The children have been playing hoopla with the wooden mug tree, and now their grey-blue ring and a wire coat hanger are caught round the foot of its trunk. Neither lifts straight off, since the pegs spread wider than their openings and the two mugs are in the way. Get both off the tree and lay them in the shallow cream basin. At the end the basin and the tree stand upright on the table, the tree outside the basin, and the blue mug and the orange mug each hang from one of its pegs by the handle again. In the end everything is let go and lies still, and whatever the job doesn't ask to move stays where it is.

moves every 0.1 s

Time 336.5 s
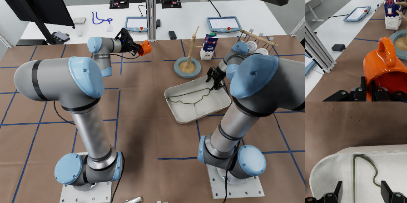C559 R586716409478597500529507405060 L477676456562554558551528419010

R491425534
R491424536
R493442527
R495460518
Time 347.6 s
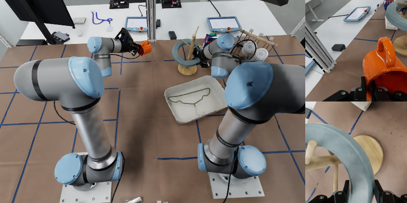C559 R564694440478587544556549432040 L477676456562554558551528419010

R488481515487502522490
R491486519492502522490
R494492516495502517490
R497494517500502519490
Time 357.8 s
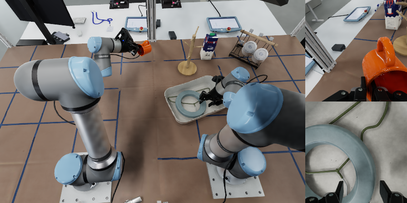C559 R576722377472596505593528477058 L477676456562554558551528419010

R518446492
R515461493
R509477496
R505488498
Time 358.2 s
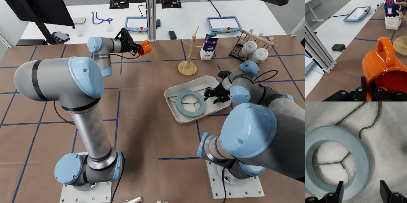C559 R579711376472596505593529477058 L477676456562554558551528419010

R503494499
R502497500
R502498500
hold
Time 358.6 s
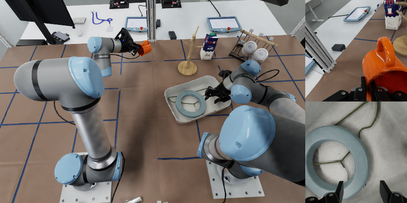C559 R580710376472596505593528477058 L477676456562554558551528419010

hold
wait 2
L503501501500499501491
L511505507499497502491
L524510514498493505491
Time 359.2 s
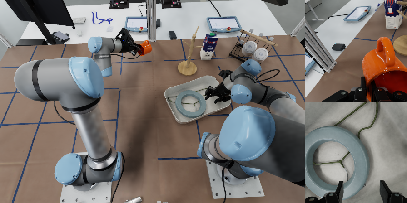C559 R580710376472596506593528477058 L477677456561554558552528419010

L540514522497489506491
L555517528497485508491
L569517532498481508491
L581514531500478507491
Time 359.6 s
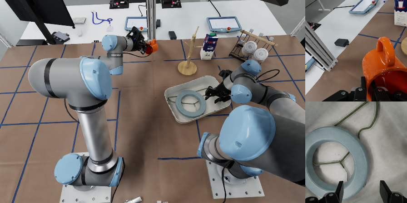C559 R580710376472596506593528477058 L489681463550559563559529425010

L590509527502476505491
L594504520505475503491
L594498511506475500491
L587495503507477498491
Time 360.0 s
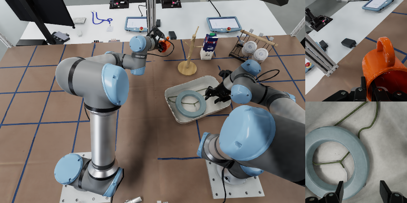C559 R580710376472596505593528477058 L510682469534559573572534439010

L575493498507480497491
L557494495506485497491
L538495495505490498491
L522497497503494499491
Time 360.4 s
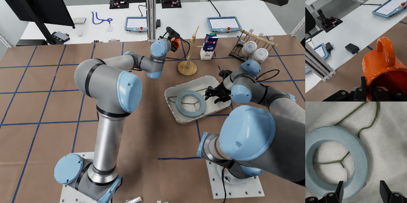C559 R580710376472596505593528477058 L525681469525555580580535451009

L512499498502497499491
L506500499
L503500500
hold
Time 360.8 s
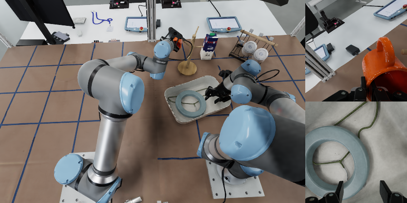C559 R580710376472596505593528477058 L527680468524553581581535453009

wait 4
L503501499500505501491
L506503497499511502491
L509505495499510502491
L510507494499508501491
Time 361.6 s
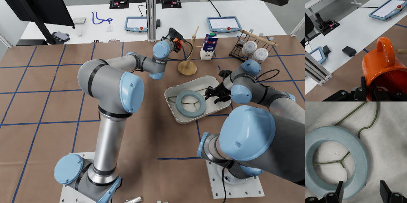C559 R580710376472596505593528477058 L529681468528554579578535448009

L512506493500505501491
L512506493
L512507493
L512508493
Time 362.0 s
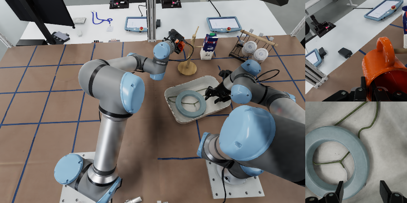C559 R580710376472596505593528477058 L532683466530554579576536446009

L510506495
L509506495499500499491
L508505496498500497491
L508505496498500496491
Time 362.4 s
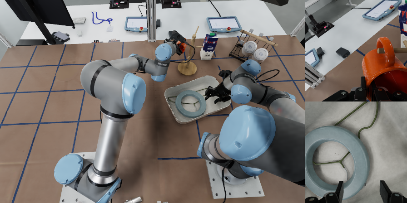C559 R580710376472596505593528477058 L534684465531554578576535446009

L507505496498501496491
L507505496498501496491
L506505497498501496491
L505505497498501497491
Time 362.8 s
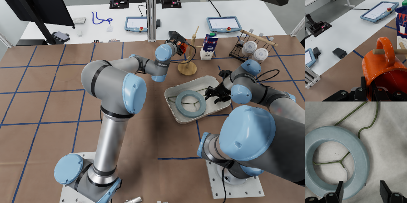C559 R580710376472596505593528477058 L536685464533554577577532445009

L505505497498501497491
L504505497498500497491
L503504498498500497491
L502504498
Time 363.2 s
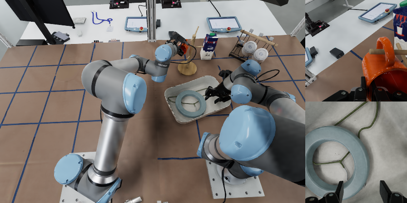C559 R580710376472596505593528477058 L537686464535554576578529444009

L502504499
L502504499498500498491
L502504499
L502504500
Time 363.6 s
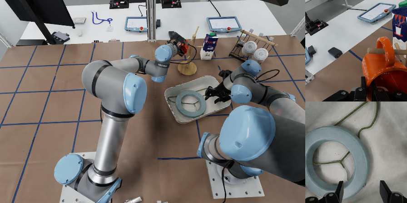C559 R580710376472596505593528477058 L538686464536555576578527444009

L502504500498501498491
L502504501
L502504501498501498491
L501504501
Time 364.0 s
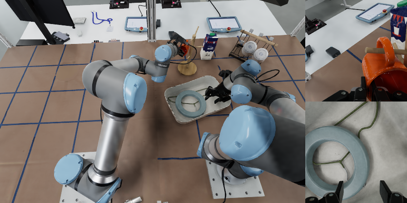C559 R580710376472596505593528477058 L539687464537555575578525443009

L501503501499500498491
L500502501
hold
hold
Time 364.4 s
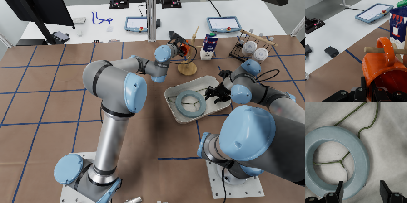C559 R580710376472596505593528477058 L539688464538555574578524443009

hold
hold
L499500500500500500529
L499500500500500500529
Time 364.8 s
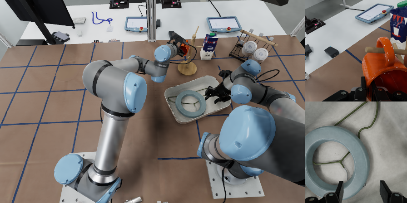C559 R580710376472596505593528477058 L539688464538555574579523443009

L499500499500500500529
L499500499500500500529
L499499497499500500523
L498498496499500500507
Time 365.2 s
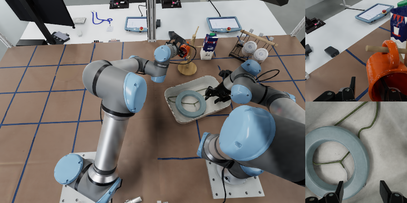C559 R580710376472596505593528477058 L539688464538555574579523443038

L491486482
L483475468
L484465470
L488458476
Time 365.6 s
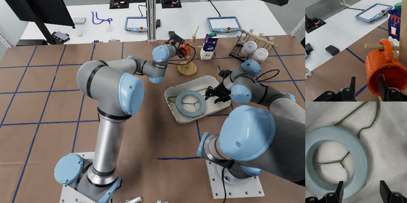C559 R580710376472596505593528477058 L536684458538556574579523442038

L493466485
L496476492
L498486496
L499492498
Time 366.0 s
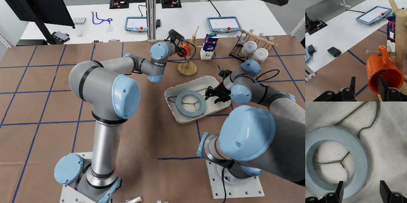C559 R580710376472596505593528477058 L535677455538555574579523442038

L500496499
hold
hold
L501502501
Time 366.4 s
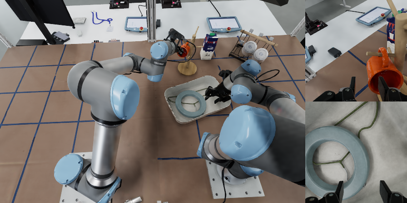C559 R580710376472596505593528477058 L535676455538555574579523442038

L501502501
L501502501
L501502501
L501502501
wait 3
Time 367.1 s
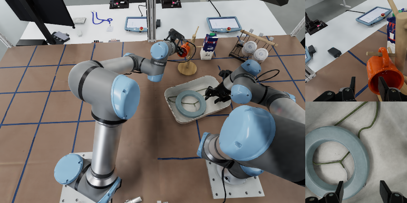C559 R580710376472596505593528477058 L535676456538555574579523443038

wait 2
L485499500
L449496500499497498500
L404494496498494496500
L367490488497491495500
L386492488497492495500
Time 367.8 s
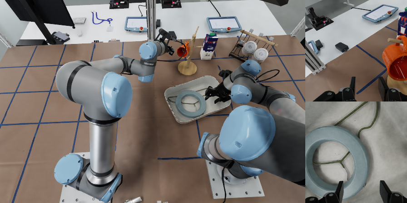C559 R580710376472596505593528477058 L516676455536556575581520445038

L385493480497492495500
L408495479498493496500
L433497482499495497500
L457497487499497498500
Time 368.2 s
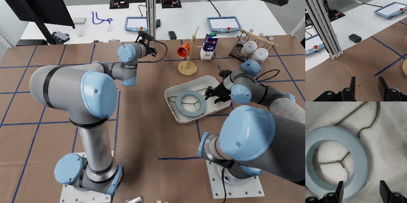C559 R580710376472596505593528477058 L494674450534556576585516450038

L476498492
L488498496
L494499498
L497499499
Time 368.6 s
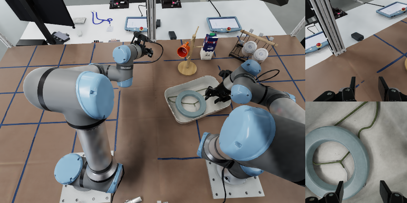C559 R580710376472596505593528477058 L489674449534556576586515450038

L498499500
hold
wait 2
R503499504499503500500
R512497513496509502500
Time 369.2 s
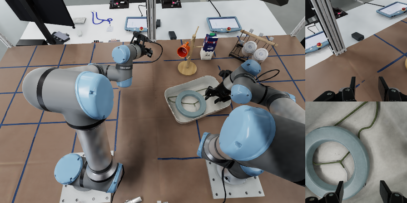C559 R580710376472596505593528476058 L489674449534556576586515451038

R526494528492519504500
R544491544487530506500
R563491558482540509500
R581493569478549510500
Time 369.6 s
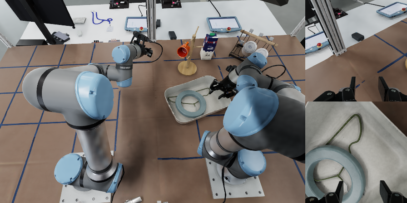C559 R589708385469595503584529454058 L489674449534556576586515451038

R597498574474556512500
R609505574472560513500
R587507556478547510500
R590513550478546510500
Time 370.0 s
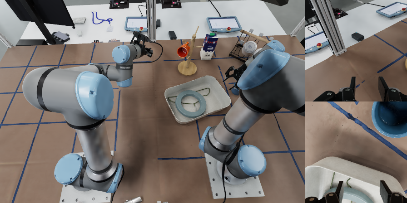C559 R612708403460592499552521417058 L489674449534556576586515451038

R589517544478544510500
R589520539478543510500
R583521533479540509500
R566519524483531507500
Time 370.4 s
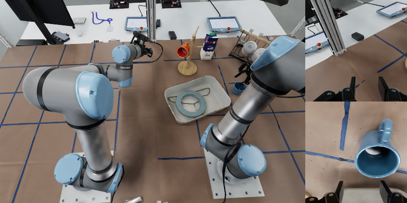C559 R632712413453588498518507402058 L489674449534556576586515450038

R544514515489521505500
R526509508493512503500
R513505504497506502500
R506502502499503501500
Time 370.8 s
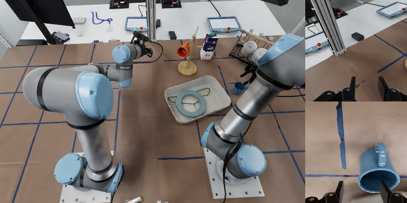C559 R640715415450587498505500400058 L489674449534556576586515451038

R503501501
hold
hold
hold
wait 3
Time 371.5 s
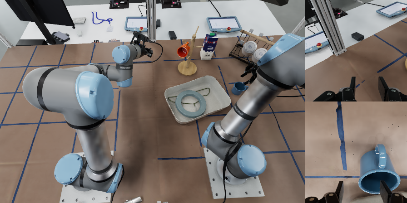C559 R641715416450586498504500400058 L489674449534556576586515451038

R497504500500500500479
R494507500500500500479
R491510500499500500479
R490510500
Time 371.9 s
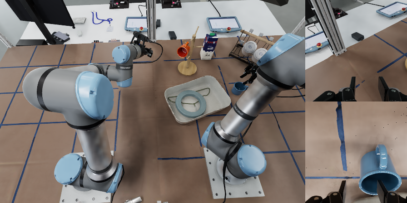C559 R640716416450587499504500400044 L489674449534556576586515451038

R490510500499499500487
R491510499
R492511499
R493510499
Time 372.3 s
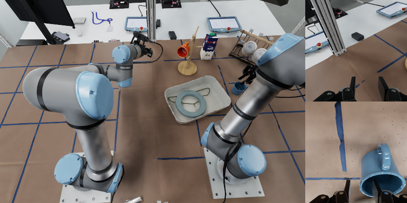C559 R638718416450587498504500400037 L489674449534556576586515451038

R494510499
R494509499
R494508499
R495508499
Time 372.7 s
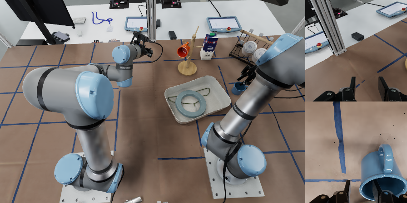C559 R637720416450587498504500400037 L489674449534556576586515451038

R495507499
R495507500
R496506500
R496505500
